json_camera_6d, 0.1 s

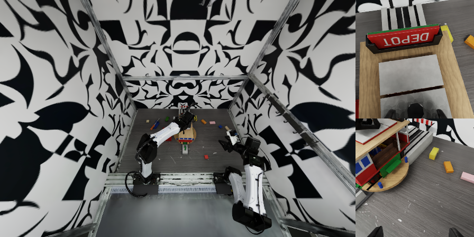R 331 152 729, -48 -30 82, 84 -42 34, 60. L 66 27 872, 13 -11 99, 98 14 -11, 36. Camera 904, 1 -62 -78
{"right": {"position": [0.331, 0.152, 0.729], "rotation": [-0.243, -0.857, -0.454, 0.841, -0.420, 0.342], "gripper": 0.060}, "left": {"position": [0.066, 0.027, 0.872], "rotation": [0.130, -0.983, -0.127, 0.983, 0.145, -0.115], "gripper": 0.036}}

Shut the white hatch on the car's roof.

{"right": {"position": [0.330, 0.152, 0.729], "rotation": [-0.243, -0.857, -0.455, 0.840, -0.420, 0.343], "gripper": 0.061}, "left": {"position": [0.064, 0.025, 0.850], "rotation": [0.145, -0.985, -0.099, 0.982, 0.155, -0.105], "gripper": 0.037}}
